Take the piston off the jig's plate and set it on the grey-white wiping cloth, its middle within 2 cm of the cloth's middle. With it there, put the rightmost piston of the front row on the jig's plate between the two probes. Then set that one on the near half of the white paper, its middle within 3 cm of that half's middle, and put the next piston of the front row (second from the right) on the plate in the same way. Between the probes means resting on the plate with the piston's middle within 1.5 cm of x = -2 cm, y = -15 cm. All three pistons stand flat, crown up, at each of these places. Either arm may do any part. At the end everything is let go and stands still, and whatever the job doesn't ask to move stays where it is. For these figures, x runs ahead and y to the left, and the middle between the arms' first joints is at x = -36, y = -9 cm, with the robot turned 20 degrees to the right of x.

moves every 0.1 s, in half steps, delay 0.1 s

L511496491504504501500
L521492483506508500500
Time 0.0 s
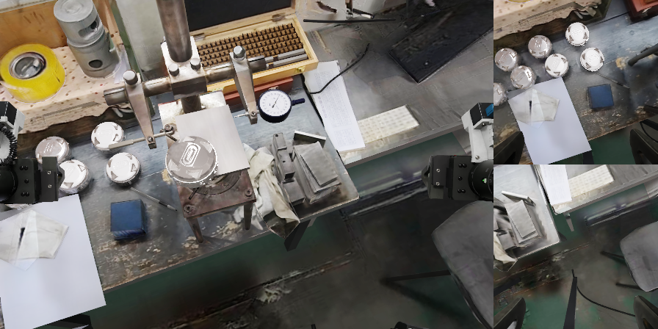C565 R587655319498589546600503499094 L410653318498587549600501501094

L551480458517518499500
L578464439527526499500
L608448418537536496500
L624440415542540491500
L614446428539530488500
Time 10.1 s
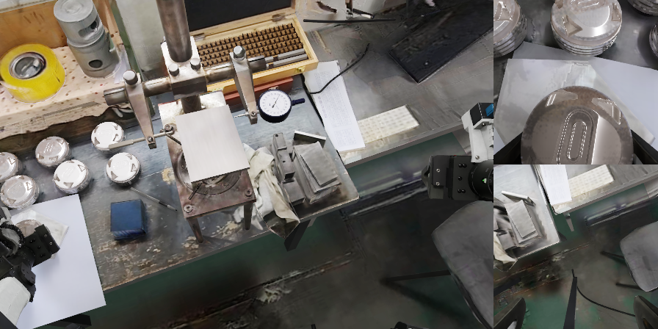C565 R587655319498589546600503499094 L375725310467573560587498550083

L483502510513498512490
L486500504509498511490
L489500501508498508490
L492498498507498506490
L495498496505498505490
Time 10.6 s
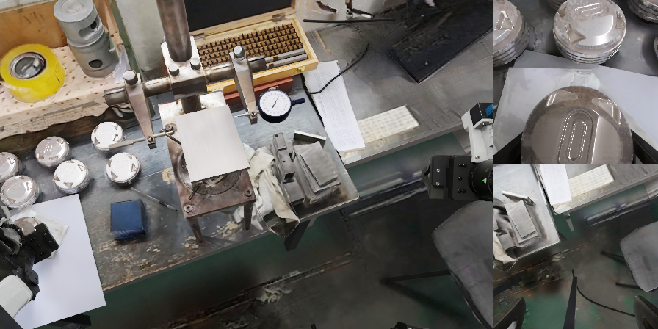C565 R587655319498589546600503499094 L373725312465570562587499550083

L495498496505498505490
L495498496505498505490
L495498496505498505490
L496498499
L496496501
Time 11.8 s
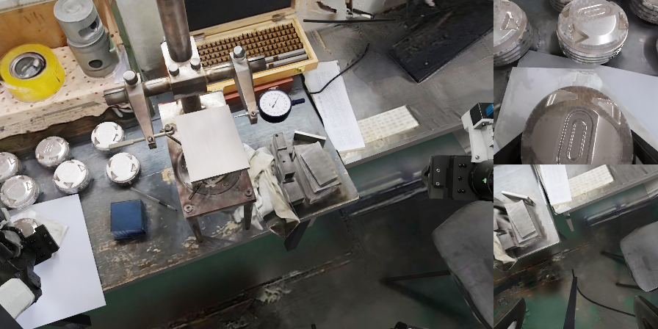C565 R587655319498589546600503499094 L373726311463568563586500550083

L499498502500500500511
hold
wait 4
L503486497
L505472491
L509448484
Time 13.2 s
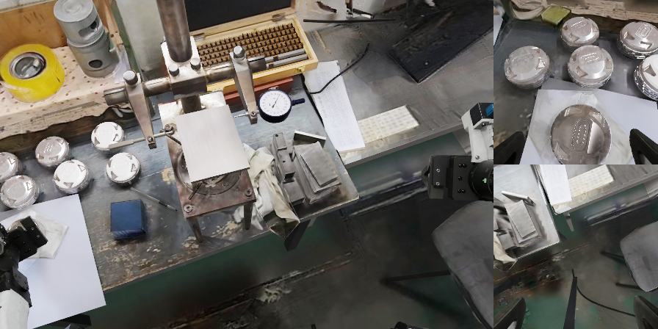C565 R587655319498589546600503499094 L374703312460562568587502549094

L621502578481526486500
L614514582480522488500
L605512590484520491500
L603504598487520496500
L599488611496520499500
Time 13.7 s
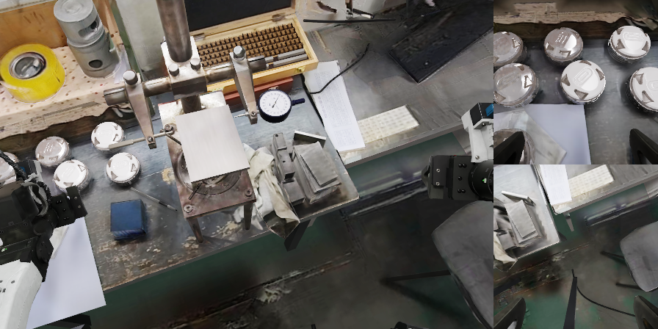C565 R587655319498589546600503499094 L400703332482570569597500526094

L598478623504518501500
L588502608506514502500
L580524591506510500500
L557548549498506501500
L539556524491504502500
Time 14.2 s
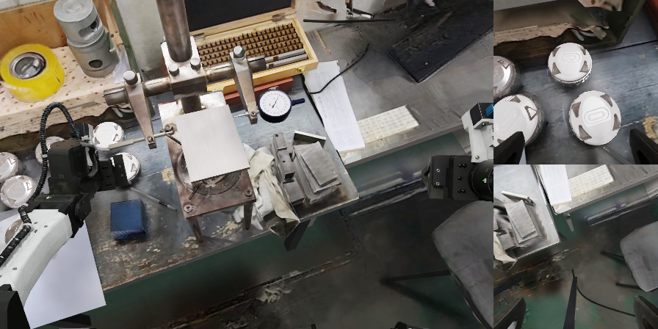C565 R587655319498589546600503499094 L419708350492572569599500512094

L521530514
L511510513
L507498512
L505498512
L506498510
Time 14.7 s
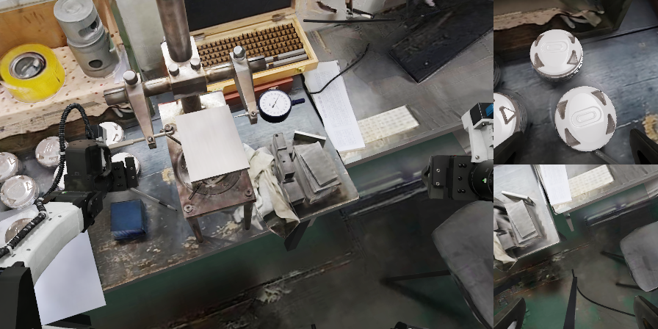C565 R587655319498589546600503499094 L421712350492574567599500511094

L506500510
L506500510
L504498507
L501496504
hold
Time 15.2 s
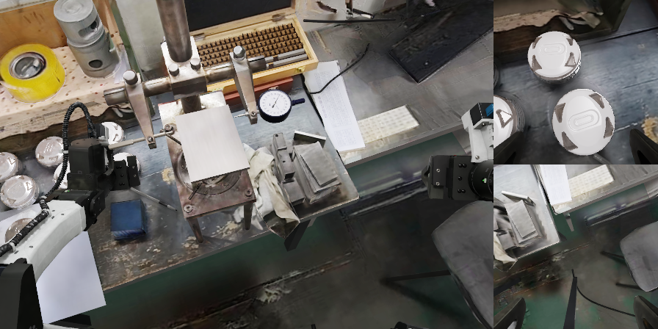C565 R587655319498589546600503499094 L421712351492574567599501511094

hold
hold
L505510505
L507522510
L511538513
L512546516
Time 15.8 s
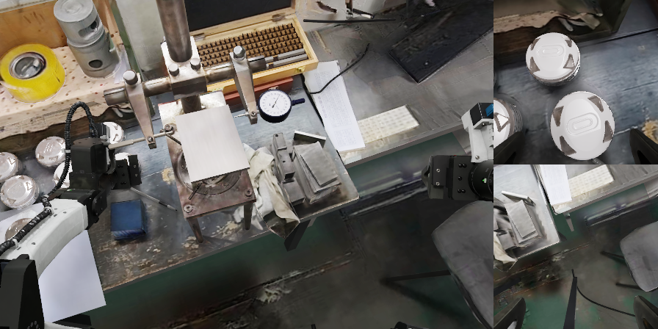C565 R587655319498589546600503499094 L422714353492574567599501511094

L507546510
L503546505
L500544500
L500550494502500499500
L500556485
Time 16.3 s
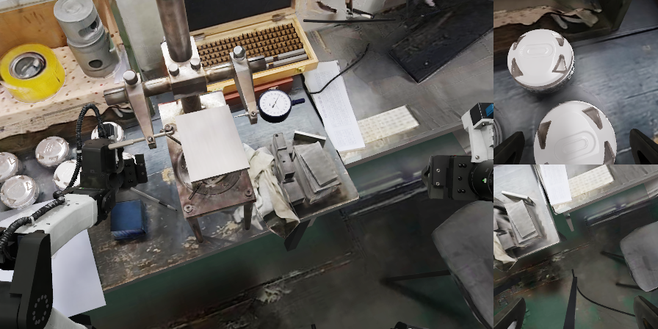C565 R587655319498589546600503499094 L423721357492572569599500511094

L499554481496500501500
L499538481
L499526483
L499522481
L500524477494500500500
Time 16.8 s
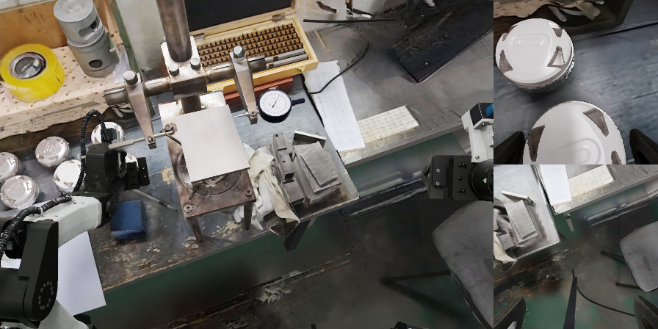C565 R587655319498589546600503499094 L423724357492571570599500512094

L499526475492500500500
L499528475492500500500
L500524479492500500500
L499514487
L500506494
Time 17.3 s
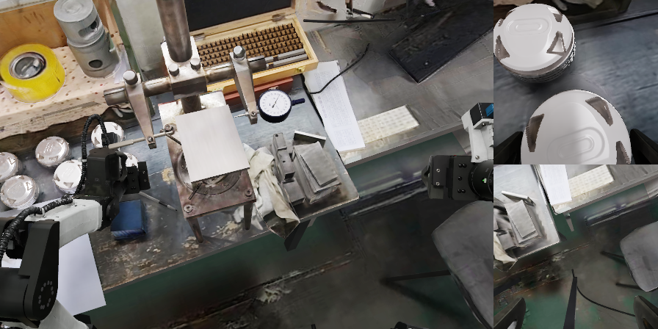C565 R587655319498589546600503499094 L423727355491573568599501512094

L499504496
L499504496
L501502496
L501502496
hold
L501502498500502500460
L501502498500502500460
L501502498500502500472
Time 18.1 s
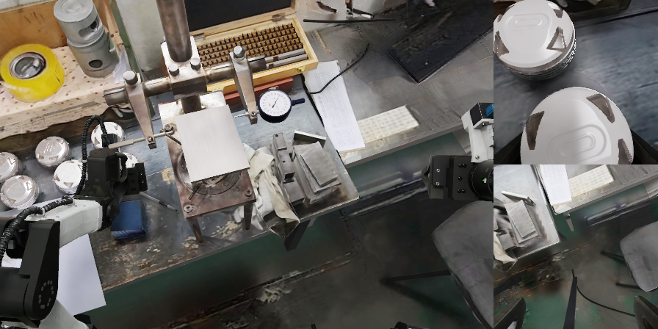C565 R587655319498589546600503499094 L423727354491573568599501512083

L501502498500502500472
L501502498500502500472
L501486498
L501470496
L502434492
L501398490
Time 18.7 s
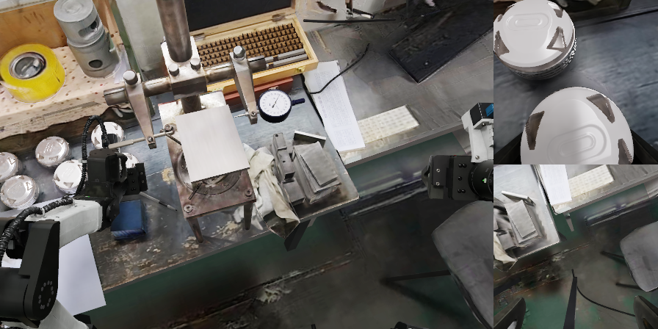C565 R587655319498589546600503499094 L423727353491574566599501512083

L502364486
L504332495513504499490
L506324473517512499490
L506334441517522499490
L508366392511532497490
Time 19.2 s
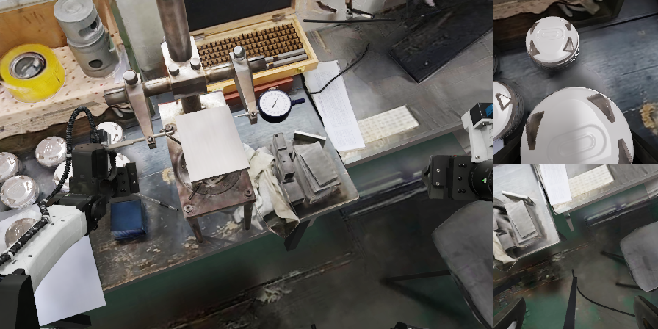C565 R587655319498589546600503499094 L423707344493575565600502509083

L509398357505540497490
L510420339497540495490
L519422337493538494490
L528402358496532493490
L532384374500524494490
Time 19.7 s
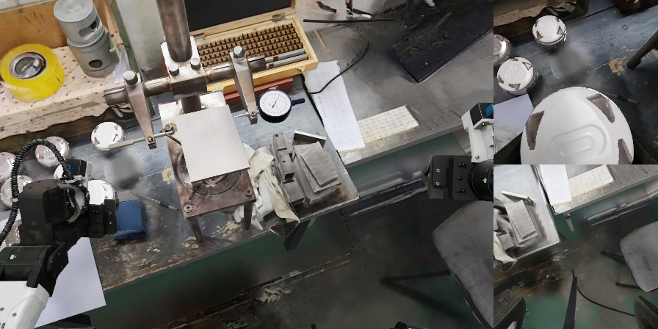C565 R587655319498589546600503499094 L424691315507576565600499490083

L529350404505514495490
L525328426513506499490
L523318446522496502490
L516318457526484503490
L519336468527480501490
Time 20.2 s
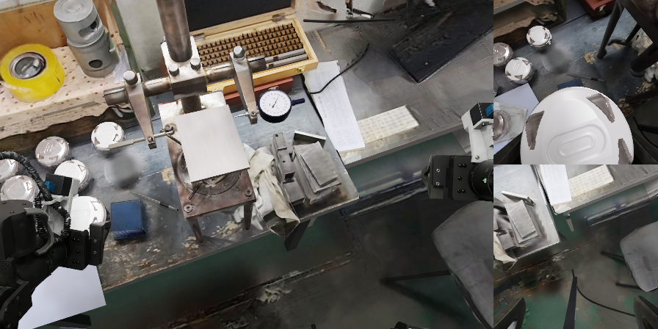C565 R587655319498589546600503499094 L431662301513572568598500481083

L521350479527476499490
L532378490522474496490
L536392498521470493490
L571396508519474491490
L599398516520480487490
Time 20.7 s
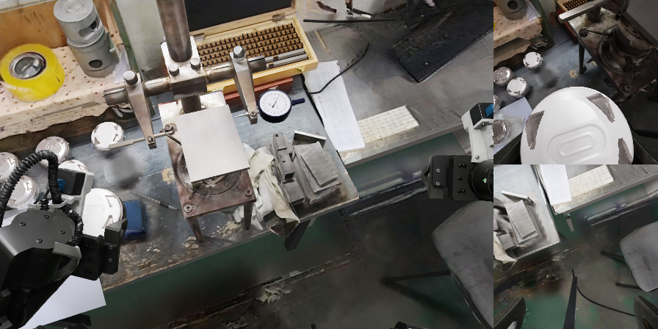C565 R587655319498589546600503499094 L448642297515568571597503477083

L627414530516482486490
L636434541514480487490
L611456556511476491490
L581464565511472491490
L537470569511470491490
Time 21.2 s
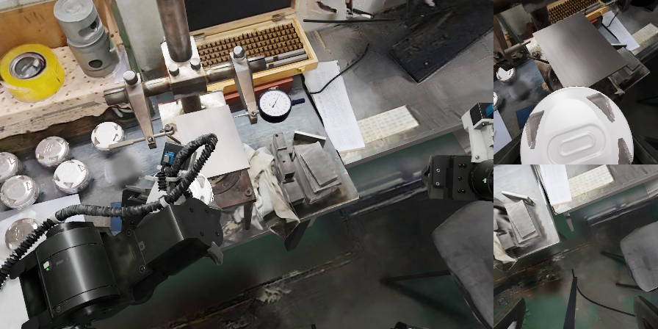C565 R587655319498589546600503499094 L482639305513570570598503478083

L510472569510470493490
L486472563512472495490
L479468552514476496490
L478462533514482496490
L475458522514486494490
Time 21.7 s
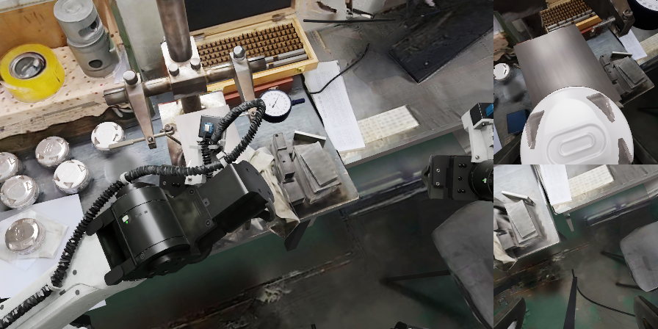C565 R587655319498589546600503499094 L487642314506572569599503488083

L473454515516488494490
L471456515516488494490
L471456515516488494490
L471456515516488494490
L474458511514490496490
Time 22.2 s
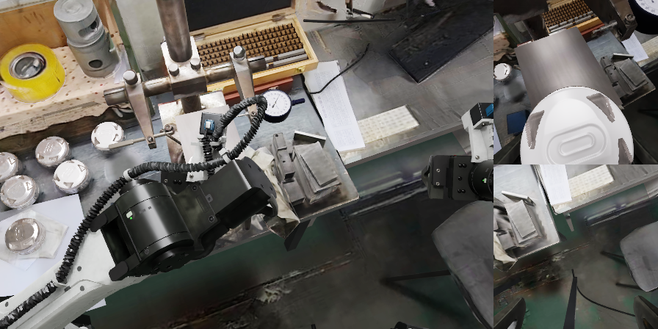C565 R587655319498589546600503499094 L486641315505571571599503490083

L479466507512492495490
L485480502507494498490
L490492499
L492494498
L495494496
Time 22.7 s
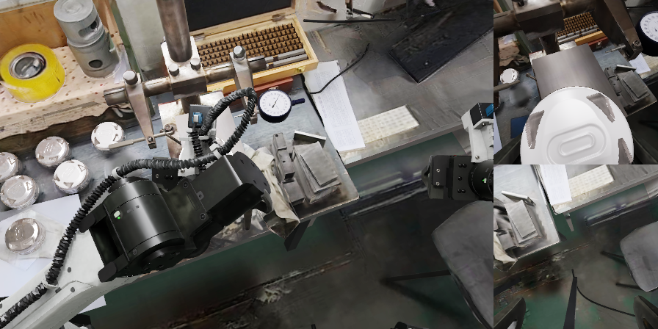C565 R587655319498589546600503499094 L484637316503567574600502494083

L497494497
L499496498
L499496498
hold
hold
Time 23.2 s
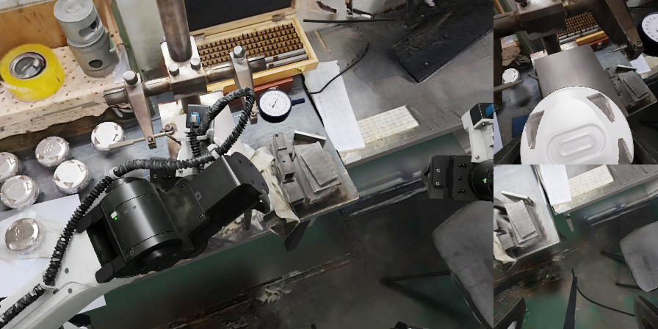C565 R587655319498589546600503499094 L484636316503567574600502494083

hold
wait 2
L503506513498496499490
L505512526498490499490
L508522544496484501490
L515540558493478504490
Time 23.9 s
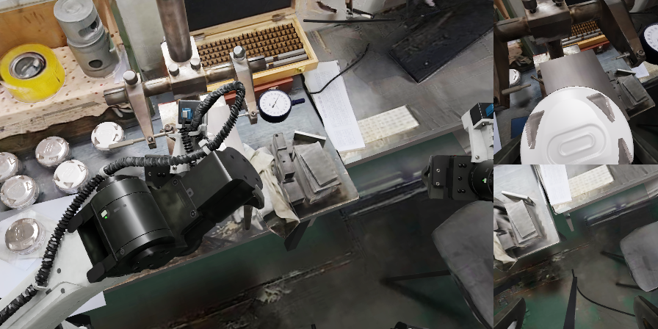C565 R587655319498589546600503499094 L482633318503566575600498499083

L521556564490478507490
L520560562489480509490
L514550552491484510490
L508536544494488507490
L509534534496492507490
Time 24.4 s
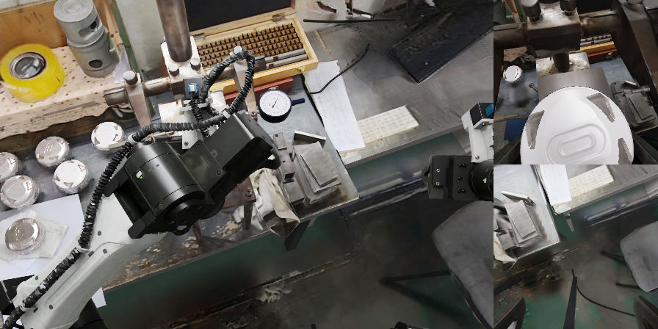C565 R587655319498589546600503499094 L484638329493568573599497511083

L511536528496494507490
L513542520495496509490
L514548516495498511490
L514546516495498511490
L515540515496500507490
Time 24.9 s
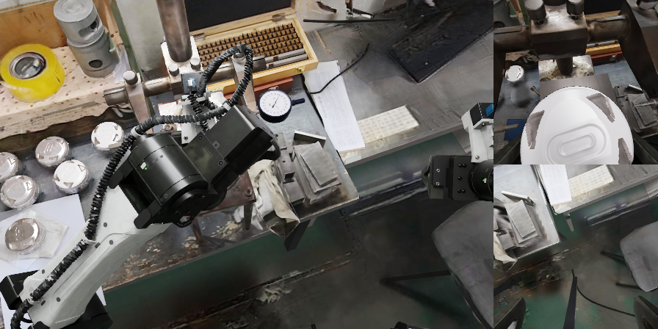C565 R587655319498589546600503499094 L482641330490569572599500514083

L515526515
L515524515
L511518512
L511516512
L510516509
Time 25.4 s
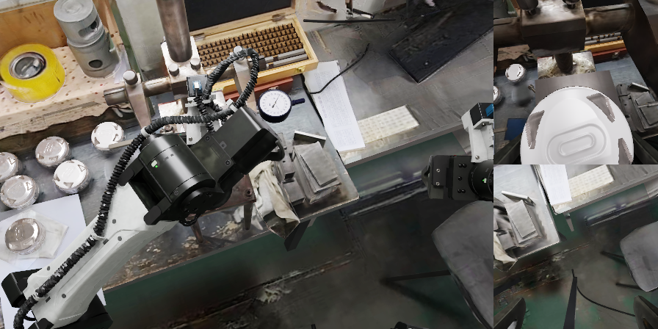C565 R587655319498589546600503499094 L483643331490569572599501514083

L506512508
L505508505
L503506503
L501504502
L502504501
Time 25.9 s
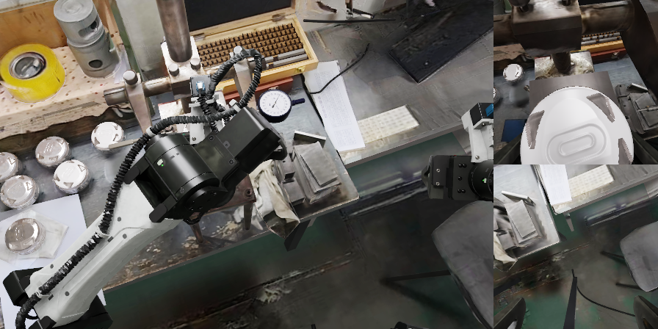C565 R587655319498589546600503499094 L484644332489569572599501514083

L502504501
L502504501
L502504501
L502504501
L502504501
L502504501
L502504501
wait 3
L500502500498500501514
L500502500498500501512
L501502498498500501511
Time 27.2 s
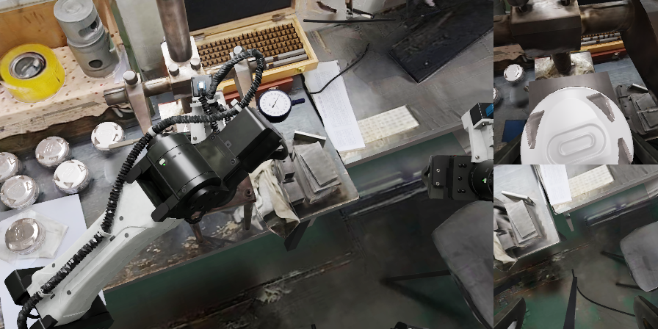C565 R587655319498589546600503499094 L484643333489568573599501515093

L499506496
L500508494
L500508494
L498510493
L498508493
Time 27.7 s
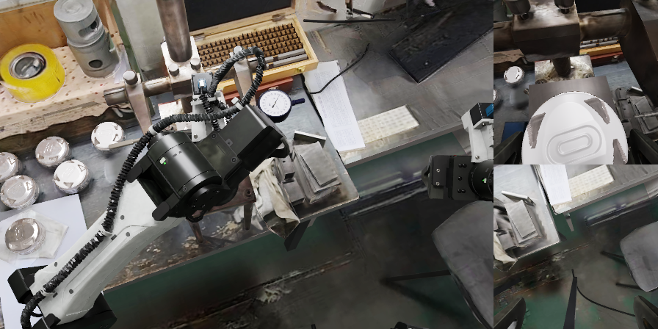C565 R587655319498589546600503499094 L484643333488568573599501515094

L500508494
L501506496
L503504497
L503504497
L502504499
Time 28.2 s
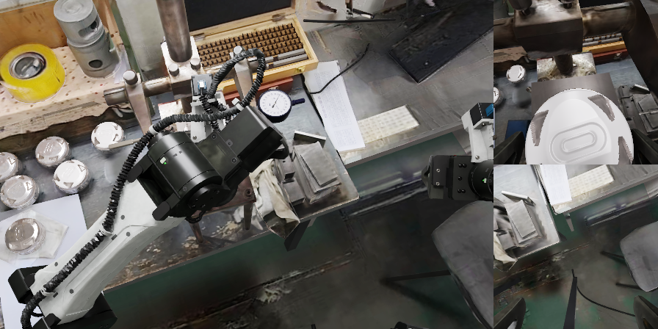C565 R587655319498589546600503499094 L484644332488568572599502515094

hold
hold
hold
hold
L500500500502500499460
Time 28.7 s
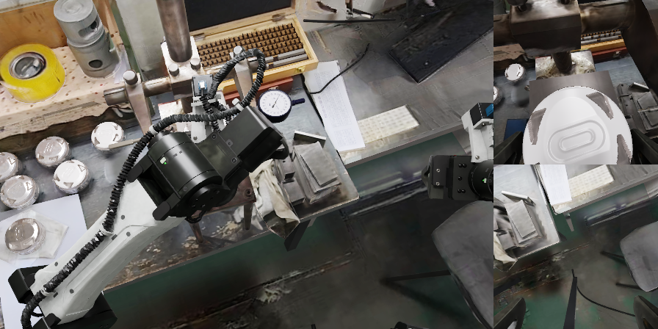C565 R587655319498589546600503499094 L484644332489569571599502514094

L500500500502500499460
L500500500502500499472
L500500500500500500472
L500500500500500500472
L500490494
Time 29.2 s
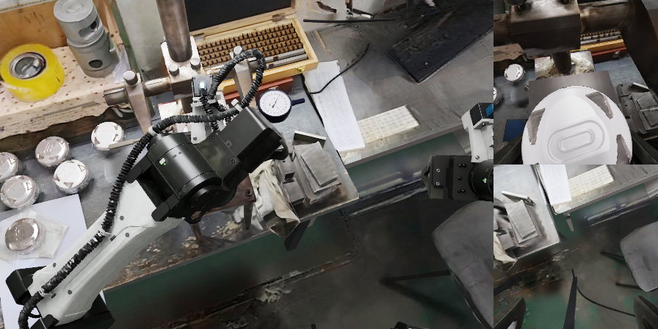C565 R587655319498589546600503499094 L484644332489569572599502514083

L502482486500504500490
L502470470502508501490
L502458457502512499490
L499450437507518498490
L496442420509524496490
L482436401512530495490
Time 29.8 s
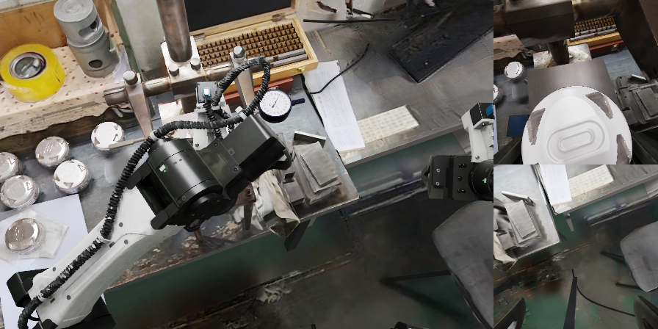C565 R587655319498589546600503499094 L486644325492571570600505507083

L472430392513534491490
L449436394515542490490
L435444400516550488490
L411466412512558489490
L401476424510564486490
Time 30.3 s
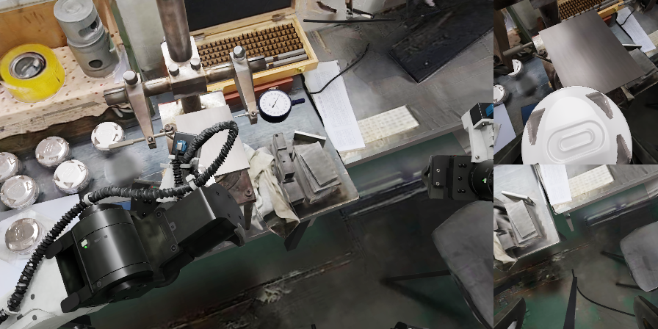C565 R587655319498589546600503499094 L473641303510572569598507479083

L403486437513566483490
L408488449516564482490
L431490466520552481490
L452490480522542481490
L474492497525534484490
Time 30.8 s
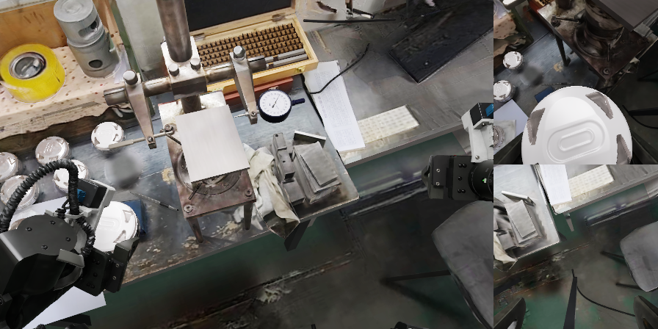C565 R587655319498589546600503499094 L445648291526573563592502460083

L482490505529532485490
L487492515534530489490
L486490521540528492490
L478496527544526498490
L469502535546524505490
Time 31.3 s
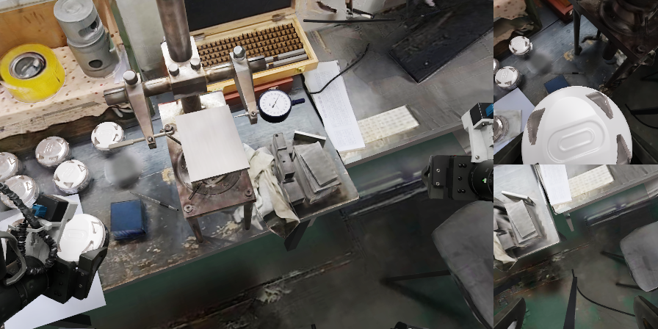C565 R587655319498589546600503499094 L431660292526572565593499464083

L447522539546520513490
L431538539545518519490
L418558527539516524490
L412572517532518528490
L415582501525522528490
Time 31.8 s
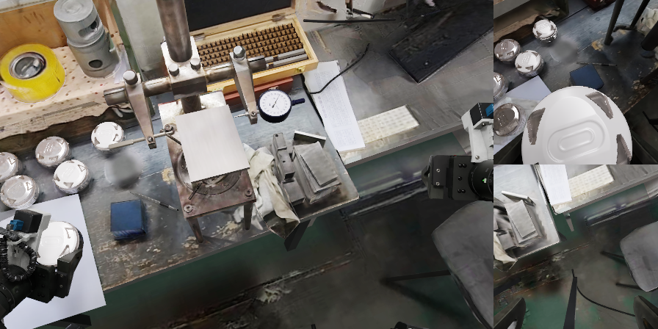C565 R587655319498589546600503499094 L412680293515571569597505474083

L414590488520522526490
L403588477517516528490
L394586472517510530490
L404584479518502524490
L415588484518496518490
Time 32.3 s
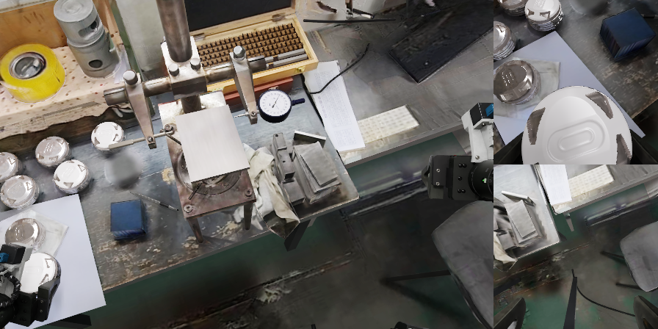C565 R587655319498589546600503499094 L392707283510575566597506478083

L459582497517498505490
L492570506518500497490
L503546513517502499490
L499526516516502501490
L497508518516500501490
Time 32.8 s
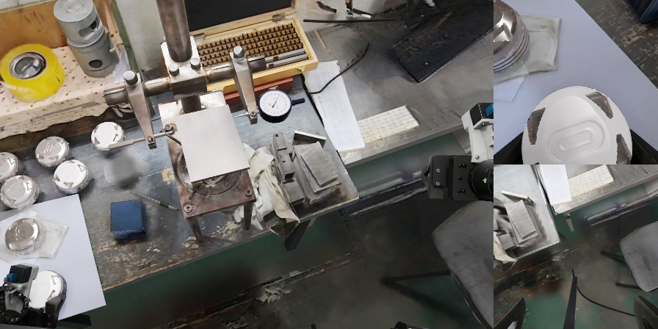C565 R587655319498589546600503499094 L392725280513574566598501479083

L506504516516500494490
L509502511512500493490
L509500507508500494490
L509498505504500495490
L510498503504500495490
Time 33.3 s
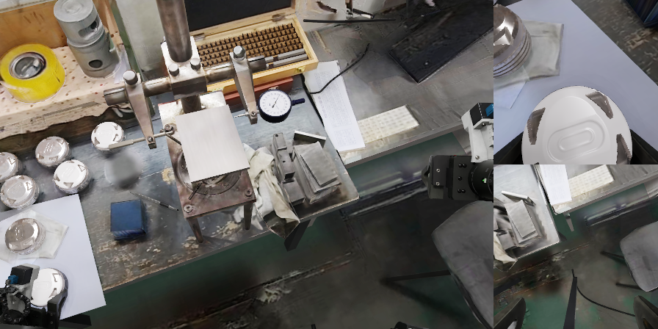C565 R587655319498589546600503499094 L391726282513570570598502480083

L510498503504500495490
L510498503504500495490
L510498503502500494490
L510498503502500494490
L510498503
L508498502
L508498502
L506498502
L506498502
L506498502
L504498501
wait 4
L502498501501500498514
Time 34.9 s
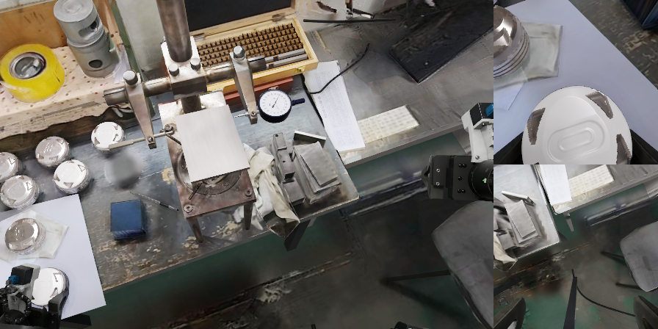C565 R587655319498589546600503499094 L392726282514569571598501480083

L500498500501500498513
L500498500500500500511
L496500501
L491500502
L492500500
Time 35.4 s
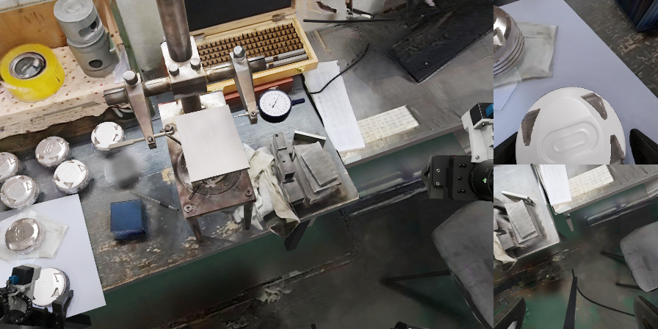C565 R587655319498589546600503499094 L393726282516569571598498480094

L492500500
L492500500
L488488497
L486476492
L483452485
L479430479
L483404487
L497390495
L505406526501496496500
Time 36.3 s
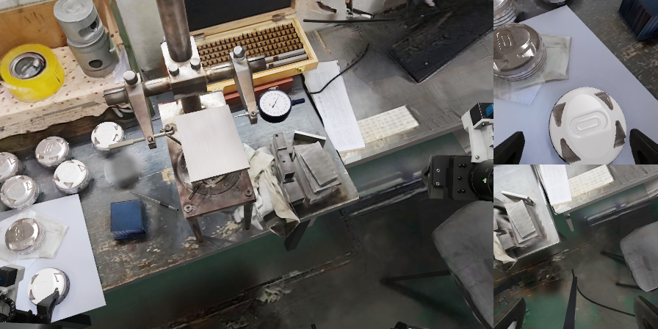C565 R587655319498589546600503499094 L388713281512569571598503481094

L508428552500490492500
L503456576503484488500
L480466584505474491500
L452470595508466500500
L439472605510460507500
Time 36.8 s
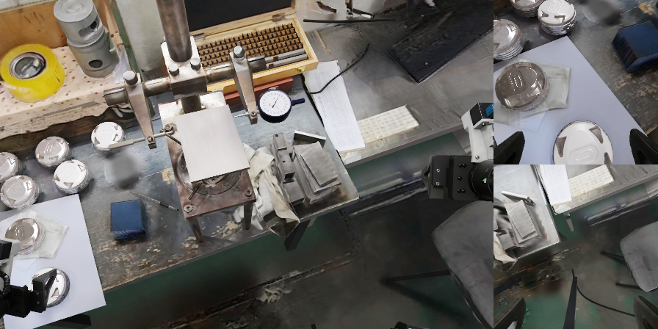C565 R587655319498589546600503499094 L391705293513569571599498484094

L433470620513454512500
L425464635517450515500
L432460651518454516500
L442462662519458514500
L453456674523468515500
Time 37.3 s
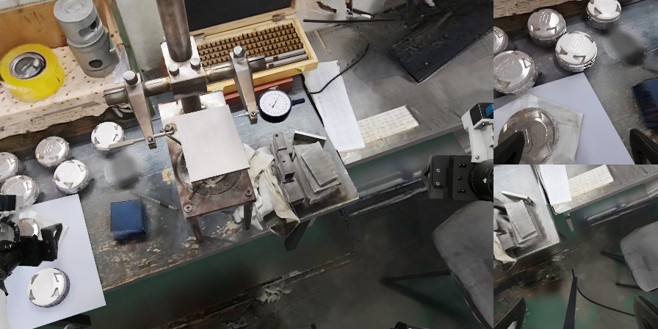C565 R587655319498589546600503499094 L391707317506570572600495497094

L453434688533476522500
L464452671533484524500
L480482644528490520500
L490510593515492513500
L493518560509494511500
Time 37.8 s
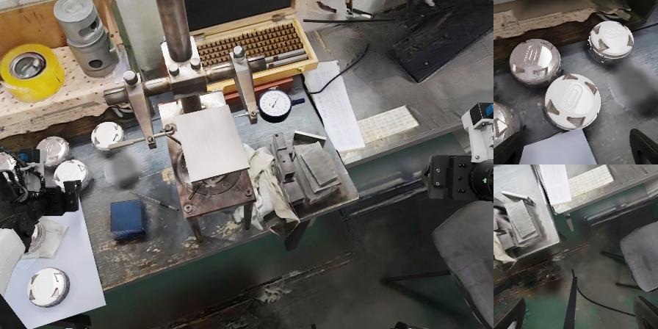C565 R587655319498589546600503499094 L394713340505570571600494499094

L481488546515494513500
L475470545518494516500
L472462540518494516500
L473464538518494516500
L473464536517494515500
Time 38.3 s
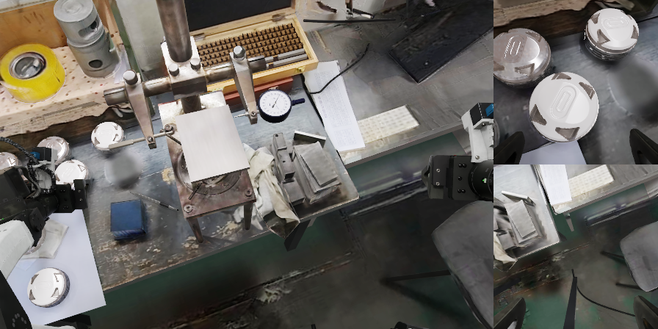C565 R587655319498589546600503499094 L395716341505571570600494499094

L473464536517494515500
L476466535517496513500
L481470530516496511500
L488478521510498507500
L494486513507500504500
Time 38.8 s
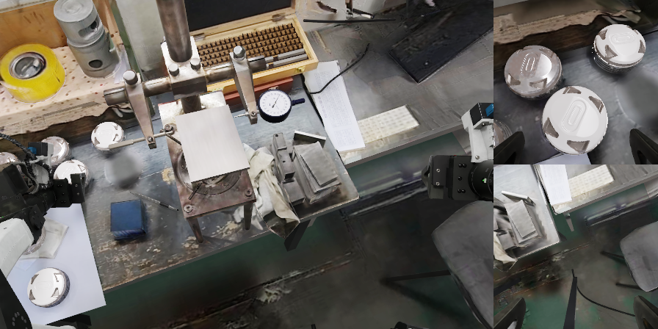C565 R587655319498589546600503499094 L392713345499567574600500502094

L496492505
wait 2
L501504496
L501504496
L501504496
L501504496
L503504497
L503504497
L503502497
L503504497
L505514504
L506524510
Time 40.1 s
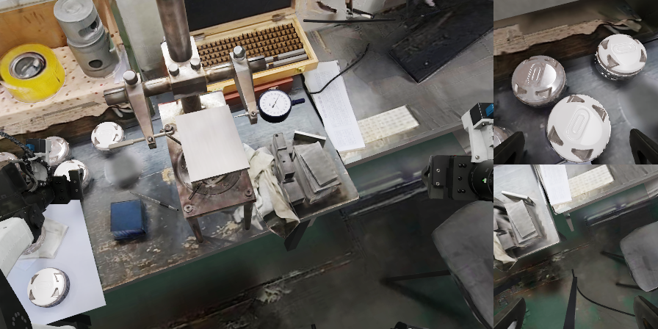C565 R587655319498589546600503499094 L392712346498565576600501502094

L504538514
L505544518
L506542514
L506540508
L503538503
